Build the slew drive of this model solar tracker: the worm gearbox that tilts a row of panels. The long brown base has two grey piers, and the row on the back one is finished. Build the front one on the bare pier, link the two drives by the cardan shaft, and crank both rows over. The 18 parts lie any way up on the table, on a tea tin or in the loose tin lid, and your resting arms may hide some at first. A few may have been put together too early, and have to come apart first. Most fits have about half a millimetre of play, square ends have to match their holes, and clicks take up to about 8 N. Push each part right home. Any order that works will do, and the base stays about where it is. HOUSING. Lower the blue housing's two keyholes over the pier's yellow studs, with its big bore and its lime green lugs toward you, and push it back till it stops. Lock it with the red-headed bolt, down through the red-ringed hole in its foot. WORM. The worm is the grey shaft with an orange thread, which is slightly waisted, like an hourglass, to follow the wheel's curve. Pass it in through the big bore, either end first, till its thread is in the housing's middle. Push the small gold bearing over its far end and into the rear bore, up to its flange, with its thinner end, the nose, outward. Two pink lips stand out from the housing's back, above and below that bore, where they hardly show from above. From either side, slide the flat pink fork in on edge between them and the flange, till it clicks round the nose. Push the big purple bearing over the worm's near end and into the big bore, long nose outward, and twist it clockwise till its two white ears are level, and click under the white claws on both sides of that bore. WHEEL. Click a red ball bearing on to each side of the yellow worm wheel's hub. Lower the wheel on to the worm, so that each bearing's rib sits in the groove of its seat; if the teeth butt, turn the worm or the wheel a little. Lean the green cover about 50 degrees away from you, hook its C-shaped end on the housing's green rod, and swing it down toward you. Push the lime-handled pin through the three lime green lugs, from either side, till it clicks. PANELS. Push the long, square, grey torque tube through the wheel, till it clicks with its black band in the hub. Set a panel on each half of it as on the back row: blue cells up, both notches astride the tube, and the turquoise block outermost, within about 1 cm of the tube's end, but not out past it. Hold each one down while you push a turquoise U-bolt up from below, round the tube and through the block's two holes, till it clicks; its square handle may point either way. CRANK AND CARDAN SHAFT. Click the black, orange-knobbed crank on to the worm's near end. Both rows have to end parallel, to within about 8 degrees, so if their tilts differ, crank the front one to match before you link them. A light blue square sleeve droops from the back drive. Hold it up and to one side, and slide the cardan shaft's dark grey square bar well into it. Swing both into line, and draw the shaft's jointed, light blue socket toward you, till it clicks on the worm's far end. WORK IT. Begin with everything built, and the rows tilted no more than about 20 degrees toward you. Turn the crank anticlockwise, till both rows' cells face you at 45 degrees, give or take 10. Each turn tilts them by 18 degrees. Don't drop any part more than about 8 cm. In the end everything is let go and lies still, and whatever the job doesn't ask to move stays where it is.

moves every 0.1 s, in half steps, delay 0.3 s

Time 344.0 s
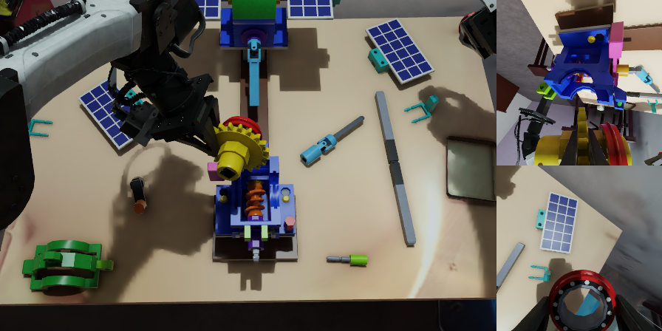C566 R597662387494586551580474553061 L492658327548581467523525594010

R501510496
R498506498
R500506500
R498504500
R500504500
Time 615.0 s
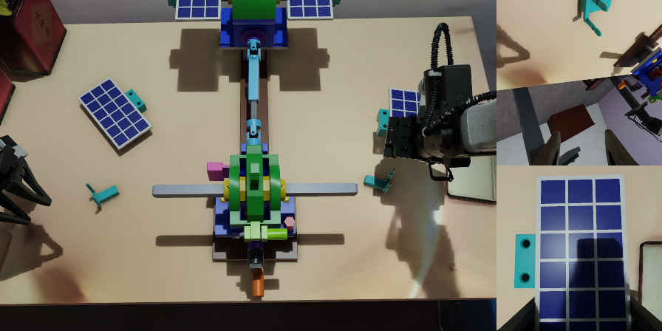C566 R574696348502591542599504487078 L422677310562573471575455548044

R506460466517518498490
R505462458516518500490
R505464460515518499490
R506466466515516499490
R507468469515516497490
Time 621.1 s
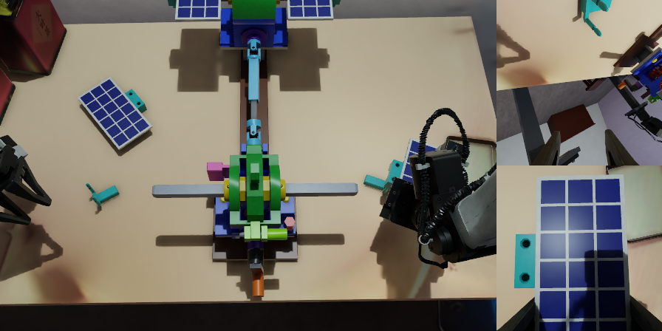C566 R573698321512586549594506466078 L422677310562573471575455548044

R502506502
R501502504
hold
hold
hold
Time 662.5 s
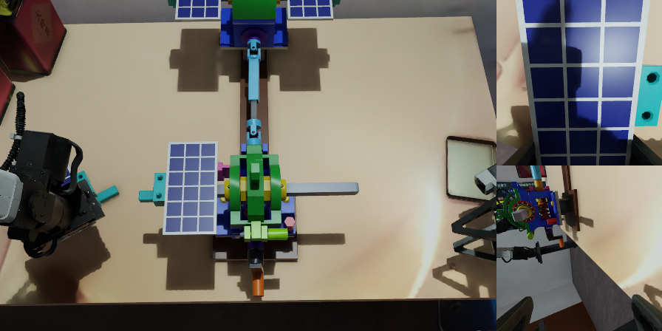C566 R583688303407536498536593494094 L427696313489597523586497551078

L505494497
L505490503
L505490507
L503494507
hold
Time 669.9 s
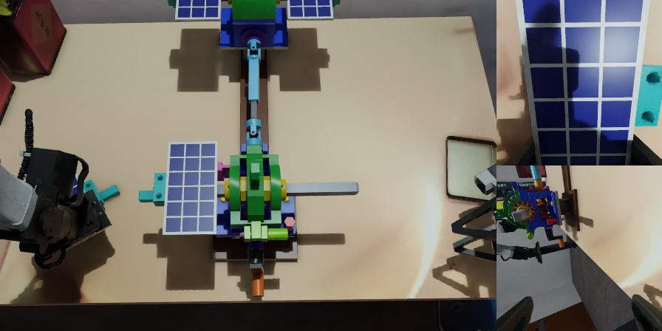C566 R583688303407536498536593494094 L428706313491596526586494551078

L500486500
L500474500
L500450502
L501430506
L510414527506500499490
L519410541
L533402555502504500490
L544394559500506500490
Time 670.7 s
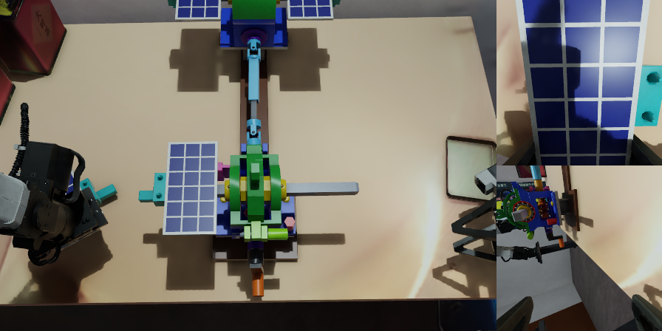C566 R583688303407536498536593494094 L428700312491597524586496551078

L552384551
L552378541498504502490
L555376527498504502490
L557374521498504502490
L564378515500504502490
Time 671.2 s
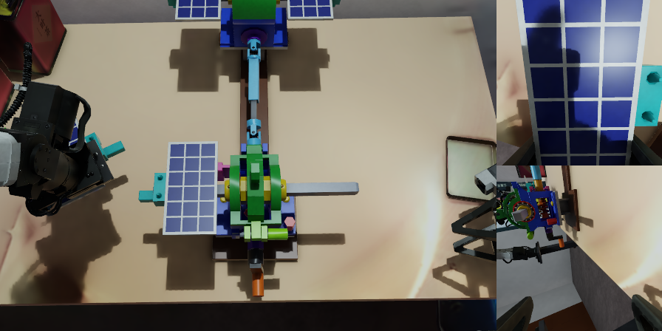C566 R583688303407536498536593494094 L435680326493596527589494546078

L573380512502506502490
L585386507504506501490
L591390504506508501490
L586410501508506502490
L577430497506504501490
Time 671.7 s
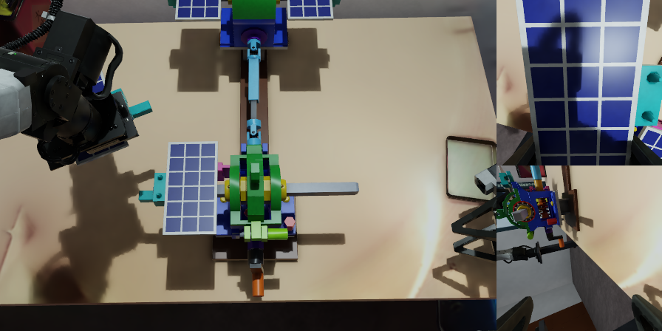C566 R583688303407536498536593494094 L450659332496596526592493539078

L569450495504502501490
L541474499
L549478501505500503490
L561476502508500502490
L581468504510504500490
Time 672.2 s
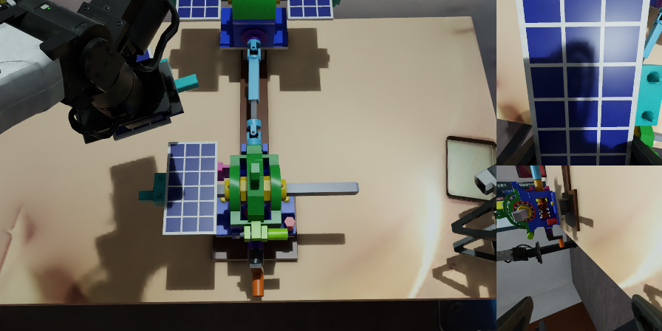C566 R583688303407536498536593494094 L467642333501596529595490530078

L564472508511502498490
L560476505509500498490
L564480500509500498490
L580476500511502498490
L566480499509502498490
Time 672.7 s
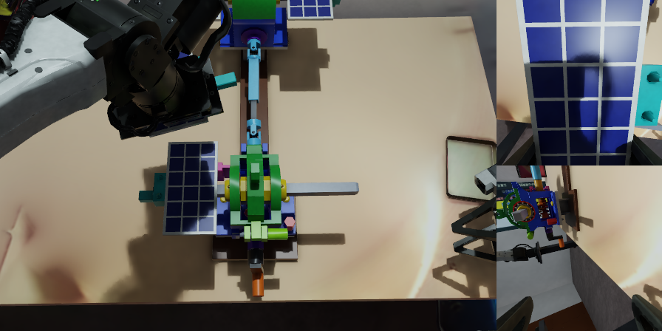C566 R583688303407536498536593494094 L480638331504595530596489524078

L564484496509502498490
L565486492509500498490
L580486489509502498490
L567488493509502498490
L566492488507502497490
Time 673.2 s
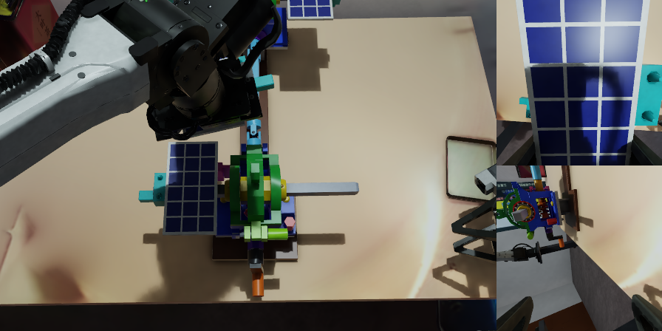C566 R583688303407536498536593494094 L492636329506595531597487519078

L564498488506500499490
L580500483507502497490
L590510475506504499490
L589518471506504501490
L584524474506502501490
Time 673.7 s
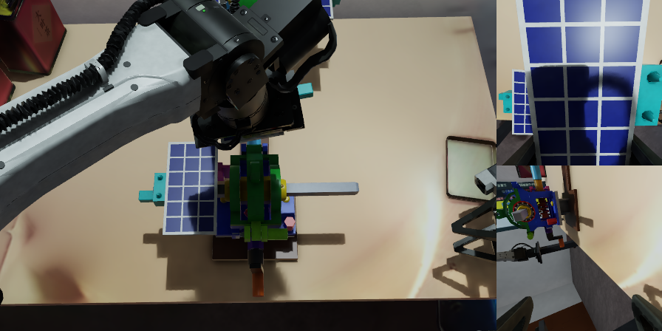C566 R583688303407536498536593494094 L505635325509595531598486514078

L575536476503500505490
L567546476503500507490
L565552478503500507490
L557560476502500509490
L552564477502500509490
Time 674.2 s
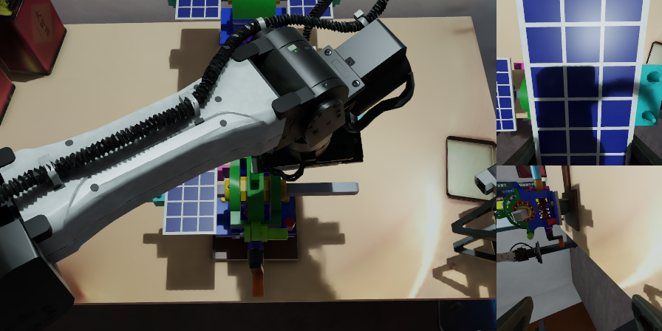C566 R583688303407536498536593494094 L522641318510595529599488506078

L548564478502500509490
L539560480505498507490
L533554483505498505490
L525544487507498504490
L526536494508498502490
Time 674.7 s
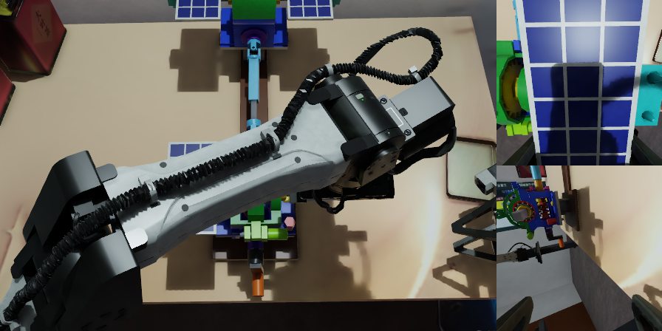C566 R583688303407536498536593494094 L533654312505597525600494503078

L521524499508496500490
L520524502509496498490
L520520504509496498490
L520522504511496496490
L518528502509498498490
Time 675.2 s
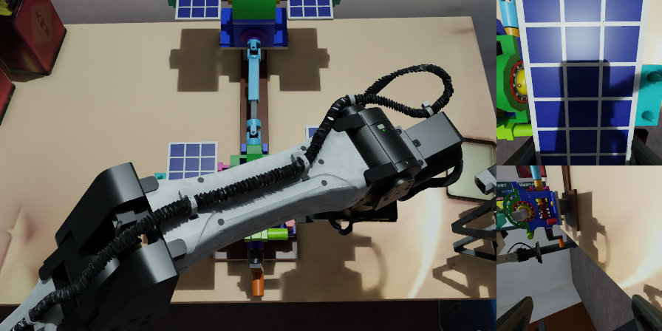C566 R583688303407536498536593494094 L534662308500597523600499501078

L516530500509498498490
L511536498508498502490
L507540497508498502490
L509534498508498502490
L508528500508496502490
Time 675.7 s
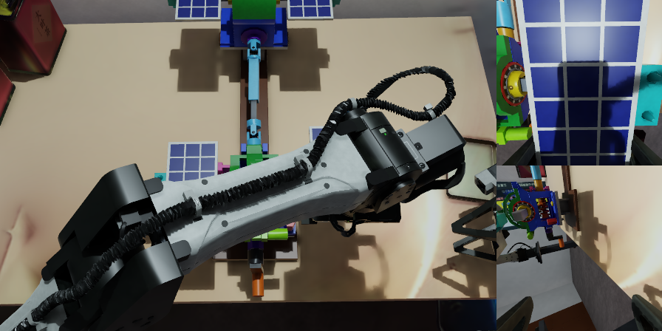C566 R583688303407536498536593494094 L536663309502597524600498502078

L510518502508496500490
L510516502508496500490
L510516502508498500490
L510516502508498500490
L508514502506498499490
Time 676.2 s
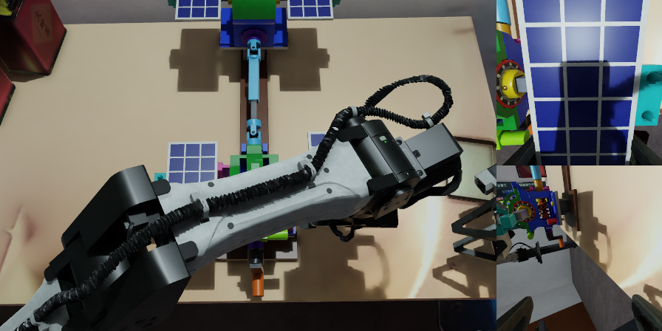C566 R583688303407536498536593494094 L535666308501597523600499501078

L502512500
L498508502
L498504502
hold
hold
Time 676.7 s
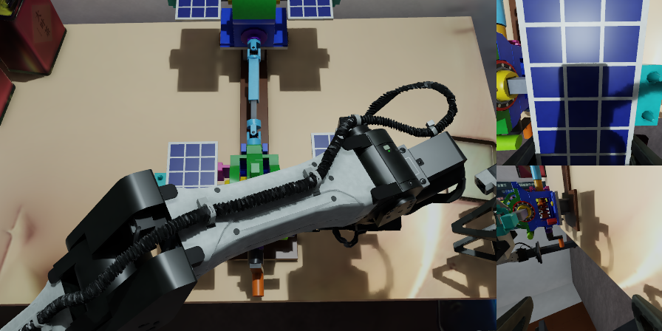C566 R583688303407536498536593494094 L537668308501596526600498502078

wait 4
L496500499499500504490
L494500501498500508490
L492504500500500510490
L494502501500500510490
L494494501501500506490
L498488502
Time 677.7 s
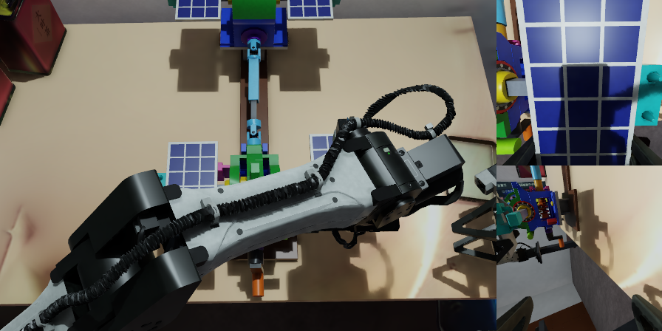C566 R583688303407536498536593494094 L536670308500596526600500503078

L500486500
L500486500
L500488500
L500488500
L500488500
L500488500
L500490500
L500490500
L500492500
L500494500
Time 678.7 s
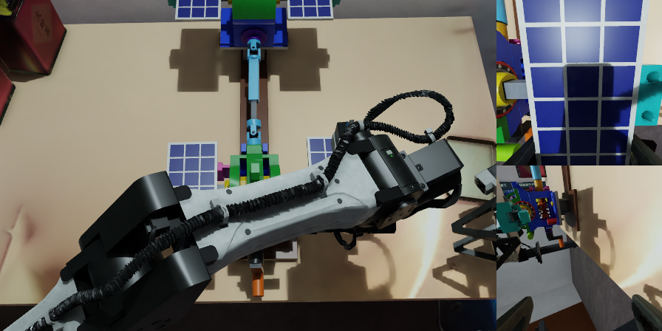C566 R583688303407536498536593494094 L536672308497596526600503503078

hold
L500500500
hold
L502502500
L502504500
L502504500
L502508500
L502512500
L502516500
L502518500
L502518500
L502518500
L502518500
L502518500
L500518500
L498514500
L498510500
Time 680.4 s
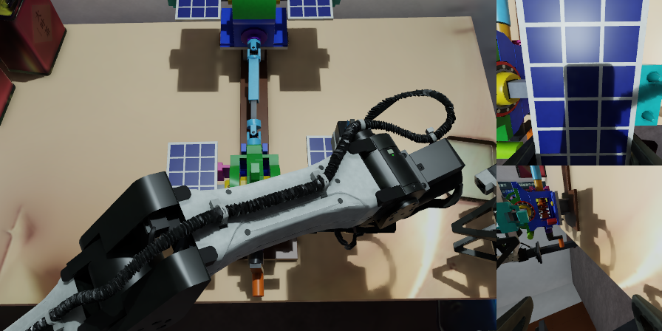C566 R583688303407536498536593494094 L535671308496596527600503503078

L500504500
hold
hold
L496502499
L494502501
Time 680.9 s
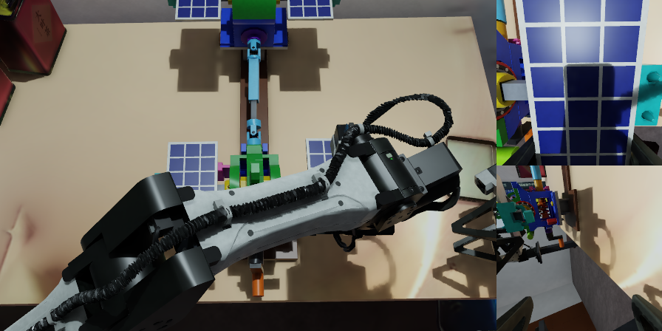C566 R583688303407536498536593494094 L535673308496596527600504503078

L492500500
L492494500
L488494499
L488494499
L488494497
L488492497
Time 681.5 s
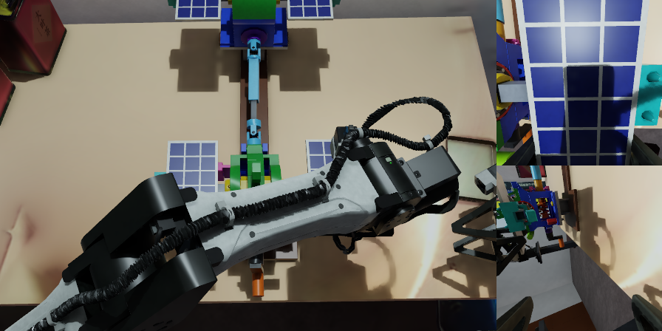C566 R583688303407536498536593494094 L535674308496596528600503503078

L488492497
L491494496
L491494496
L491494496
L490494498
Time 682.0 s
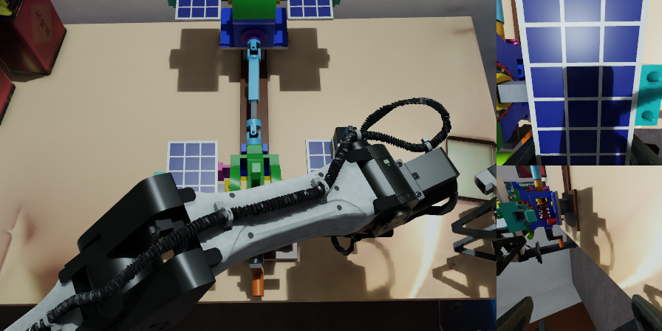C566 R583688303407536498536593494094 L535674308497596528600502503078

L491494496
L490494498
L492494498
L494496499
L494496499
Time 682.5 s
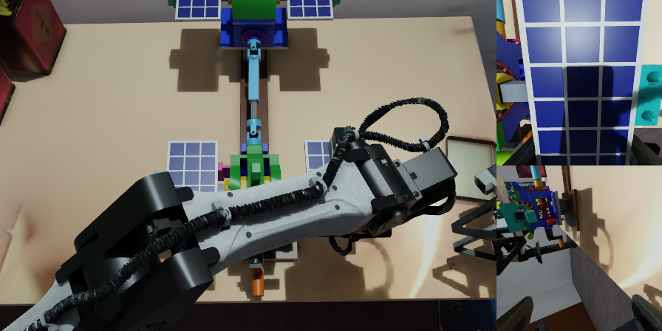C566 R583688303407536498536593494094 L535674308497596528600503502078

L492496498
L490496498
L490496498
L490498500
L488498499
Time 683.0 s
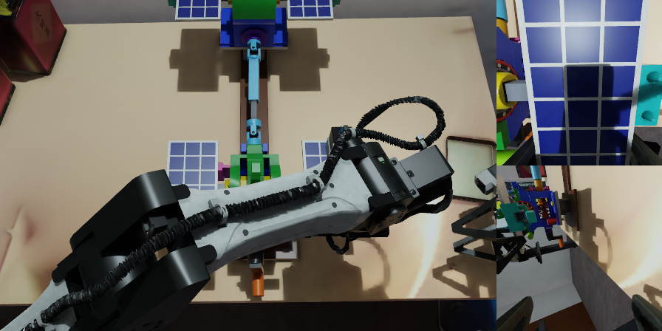C566 R583688303407536498536593494094 L534674308497596527600503502078

L488498499
L492498500
hold
hold
hold
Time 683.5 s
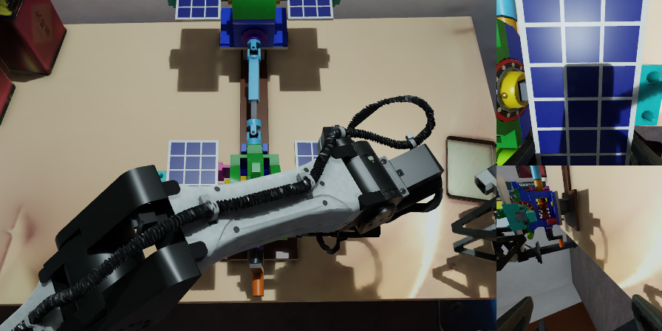C566 R583688303407536498536593494094 L530674308496596526600504502078

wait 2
L502500500500500498517
L502502498500500498517
L502502498500500498516
L509496504
L515484505503500495500
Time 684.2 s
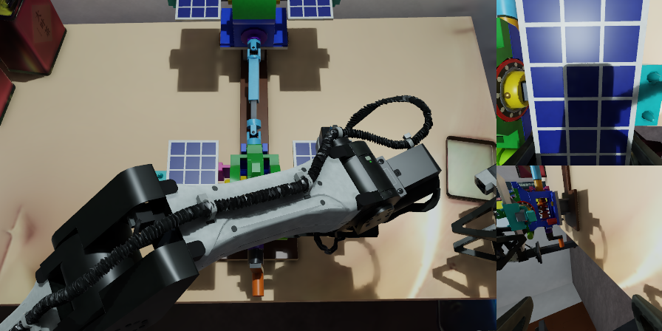C566 R583688303407536498536593494094 L530674307495596526600504502086

L515478505503500495500
L516472504503500495500
L516466502506500493500
L520460502506500493500
L522454503506500491500
L522450503506500491500
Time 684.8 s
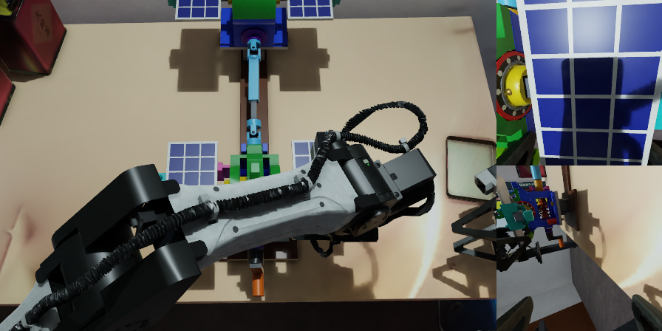C566 R583689303407536498536593494094 L528676306493597524600506502093

L522446503506498491500
L522442503506498491500
L522440501506500491500
L521436499508498492500
L523432497508498492500
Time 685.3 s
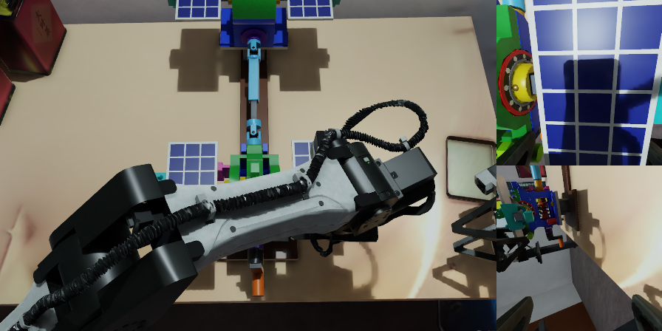C566 R583689303407536498536593494094 L528674306493597524600507502093

L524428495510498492500
L522424493510498492500
L519420490514498493500
L516418491516498493500
L512414491519498496500
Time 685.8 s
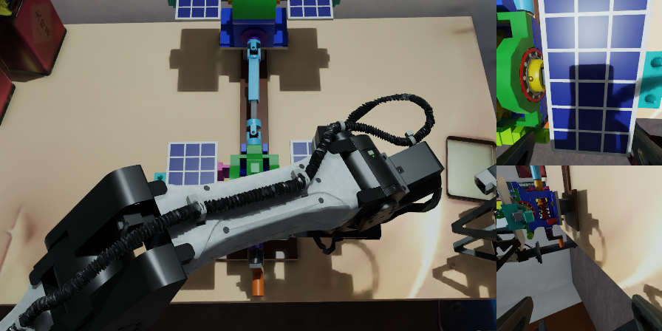C566 R583689303407536498536593494094 L527669305492597523600508502093

L510412492521496497500
L501404488525496499500
L494400482531494501500
L484414472540494503500
L478432462547494502500
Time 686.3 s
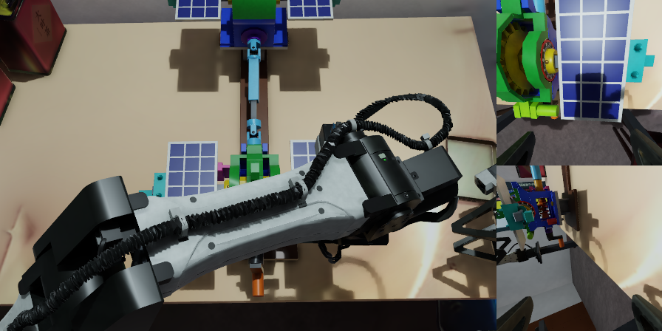C566 R583689303407536498536593494094 L527660301490596526600509503093

L467474458552494504500
L466508460555494502500
L484516480550494495500
L497518485555496486500
L502514484558498478500
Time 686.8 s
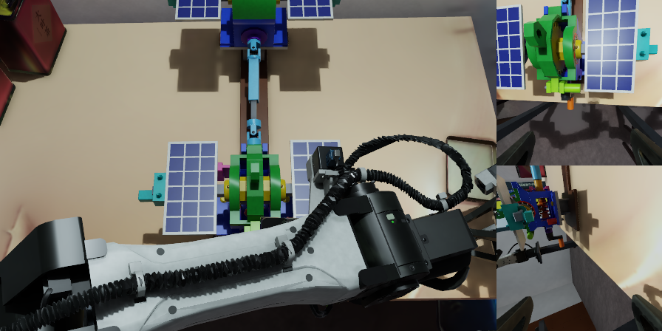C566 R583689303407536498536593494094 L519652291483589542599517504093

L505504485552500477500
L516514483549502472500
L523524487548502470500
L518536486545504471500
L522548484541506472500
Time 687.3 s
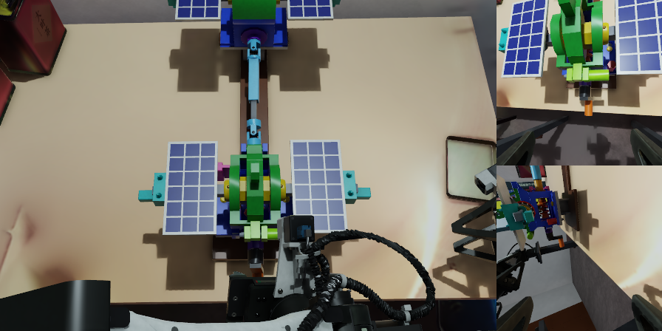C566 R583689303407536498536593494094 L510662282480576562598521506093

L523564487539506474500
L521580490536504477500
L522562495529504482500
L517560498525504481500
L516554500525506481500
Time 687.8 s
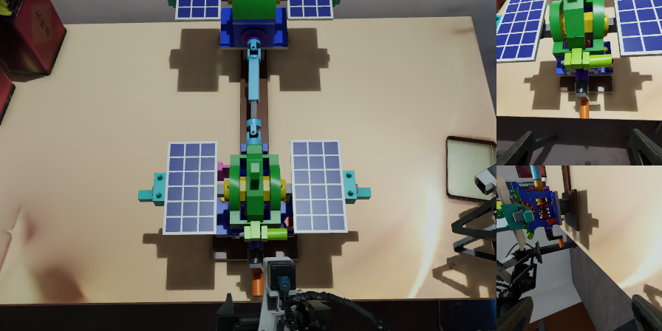C566 R583689303407536498536593494094 L508672278488564576599511506093

L511560498524506485500
L509558496522506486500
L512546503520506486500
L512534509518504486500
L512528511517504487500
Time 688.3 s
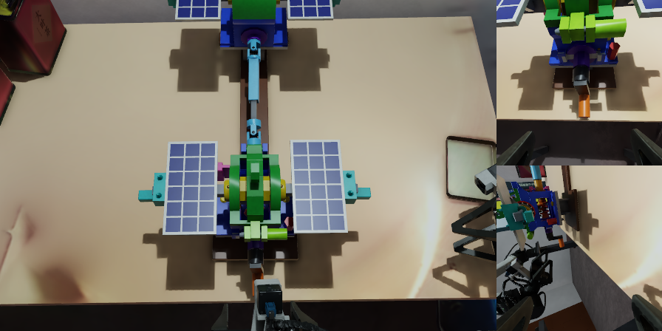C566 R583689303407536498536593494094 L507685276492558581600506505093

L512526511516504491500
L509522512516504493500
L507522514515504495500
L505520513515504495500
L505522513515504497500
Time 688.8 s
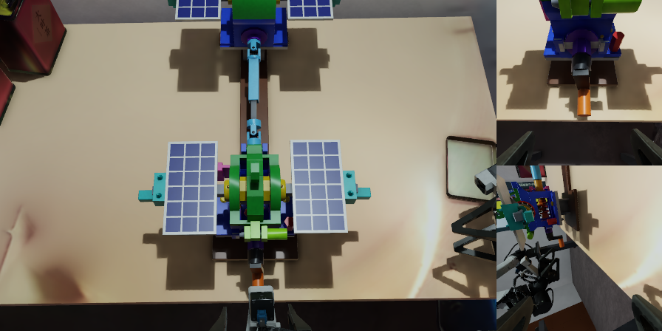C566 R583689303407536498536593494094 L506691277496556583600501504093

L506516512515504499500
L506512512515504499500
L504506511515504499500
L504506511515502499500
L504504511512502501500
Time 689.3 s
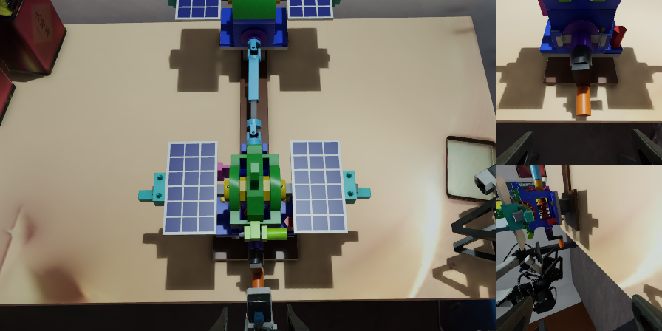C566 R583689303407536498536593494094 L506694277498555583600499503093

L504504509512502501500
L506502508510502500500
L509498506509502498500
L512496503
L512496501
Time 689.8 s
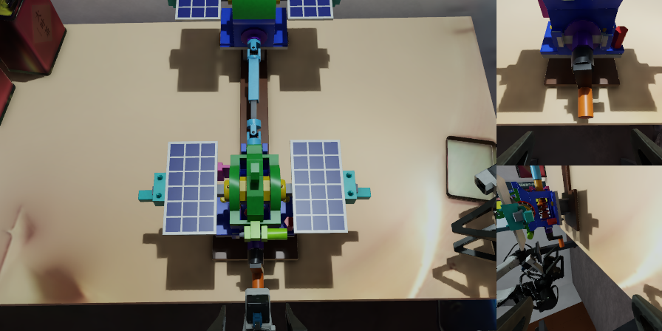C566 R583689303407536498536593494094 L506695278498552585600500502094

L510498500
L504500499
hold
hold
hold
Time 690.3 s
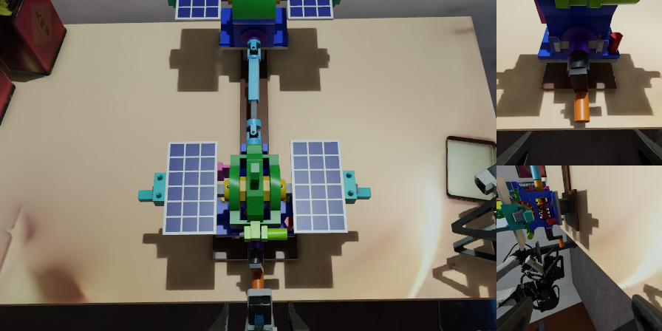C566 R583689303407536498536593494094 L507694279499549587600499502094

L500504502498500502460
L499506506498500502460
L498508510498500500468
L497510512498498500488
L495510511498500502494
L493512511
